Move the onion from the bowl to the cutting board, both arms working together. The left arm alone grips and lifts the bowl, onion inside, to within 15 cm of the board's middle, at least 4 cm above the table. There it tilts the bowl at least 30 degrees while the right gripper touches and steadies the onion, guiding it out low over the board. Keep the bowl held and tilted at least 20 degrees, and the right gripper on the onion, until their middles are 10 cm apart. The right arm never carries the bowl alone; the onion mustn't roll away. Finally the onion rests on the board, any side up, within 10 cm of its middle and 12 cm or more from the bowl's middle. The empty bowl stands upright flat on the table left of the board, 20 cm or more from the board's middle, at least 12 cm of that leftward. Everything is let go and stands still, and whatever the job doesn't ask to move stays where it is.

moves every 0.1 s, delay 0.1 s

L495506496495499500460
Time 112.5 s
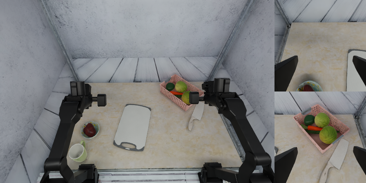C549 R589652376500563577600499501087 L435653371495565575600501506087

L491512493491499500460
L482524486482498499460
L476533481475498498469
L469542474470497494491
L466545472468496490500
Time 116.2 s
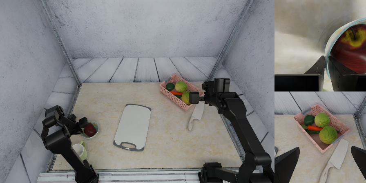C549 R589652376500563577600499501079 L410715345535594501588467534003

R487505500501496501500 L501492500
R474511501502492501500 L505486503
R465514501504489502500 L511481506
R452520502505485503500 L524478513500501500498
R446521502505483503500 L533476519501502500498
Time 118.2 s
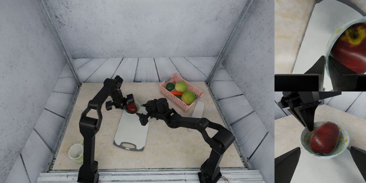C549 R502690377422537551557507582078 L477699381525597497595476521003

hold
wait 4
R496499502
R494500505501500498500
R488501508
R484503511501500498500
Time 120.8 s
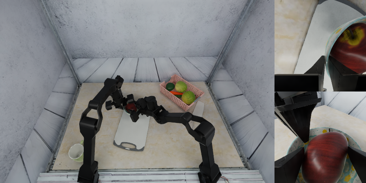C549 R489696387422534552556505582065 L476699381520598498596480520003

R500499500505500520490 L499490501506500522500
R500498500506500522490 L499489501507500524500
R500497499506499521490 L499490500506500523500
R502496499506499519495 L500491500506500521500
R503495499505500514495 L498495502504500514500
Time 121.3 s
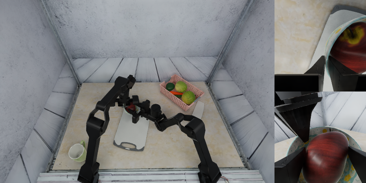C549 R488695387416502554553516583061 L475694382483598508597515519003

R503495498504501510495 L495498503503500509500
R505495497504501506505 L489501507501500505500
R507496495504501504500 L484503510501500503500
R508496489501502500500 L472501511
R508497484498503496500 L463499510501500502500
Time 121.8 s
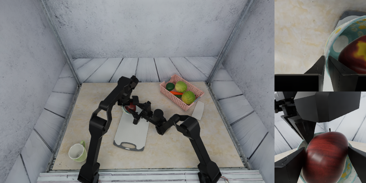C549 R490692385417486554552517584062 L469694385472596510595525520003

R508499479494505490500 L455496505502498501500
R506502477491506486500 L451494501504496500500
R505507475489507482500 L448498491503493495500
R504511475488507481500 L447501485502492490500
R503515477488507480500 L449510474500491482500
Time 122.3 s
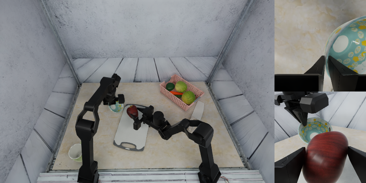C549 R493694372423516562564513576062 L444692383477597512594518529003

R502518479489507480500 L452517467499491478500
R501520482491507482500 L456525461497490475500
R501520484492507484500 L461529459496490473500
R501519489494505487500 L467531461495491475500
R501518494496504490500 L472531465495492478500
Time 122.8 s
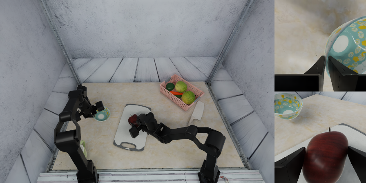C549 R494703363438545564573504568062 L425703366514599508588484545003

R501517498498502495500 L483527475496495485500
R500515500 L488523483497496491500
R501510501 L495515493499498497500
R500506500 L498510497
R500503500 L500504500
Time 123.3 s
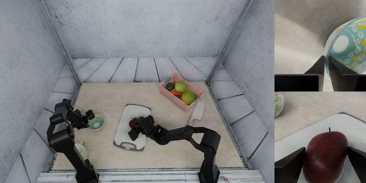C549 R495710362443550565575500566062 L419714356532595506579470553003

L500501500
hold
hold
R501500501500500500525 L499501499500501500540
R501500501500500500525 L498502499500501500540
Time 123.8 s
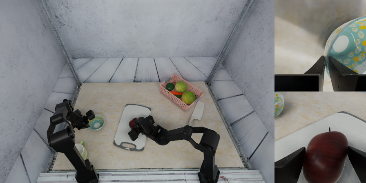C549 R495711362443550565575500566066 L419714356532595506579470553009

R500500500500500500516 L497499498500500500540
L498496498500500500525
R503496496 L496488498499500500508
R507492492 L493481498
R511482489 L491473498
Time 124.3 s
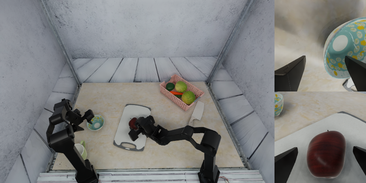C549 R496710361443550565575500566086 L417711355532595506580470552060

R512474487 L491468498
R513464486 L491465498
R513459485 L492465497
R511464489 L494473497
R507472493 L495480498
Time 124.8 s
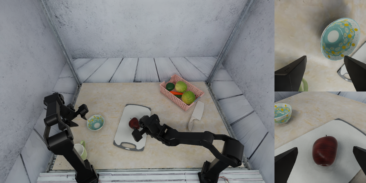C549 R501694355443551565575500566086 L413695354532594506579470553059

R503486497 L497491500
R501495499 L499497500
hold
hold
hold
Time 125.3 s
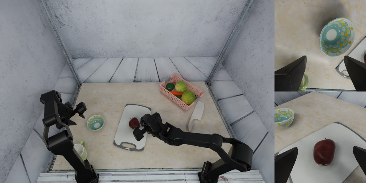C549 R502689354443550565575500566086 L412692354532594506579470553059

hold
hold
hold
hold
hold
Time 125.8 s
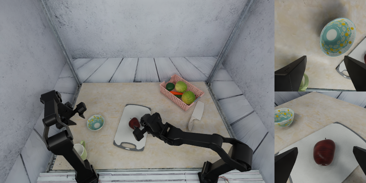C549 R502689354443550565575500566086 L412692354532595506579470553059

hold
hold
hold
hold
hold
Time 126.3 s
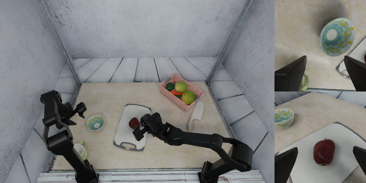C549 R502689354443550565575500566086 L412692354532595506580470553059

done
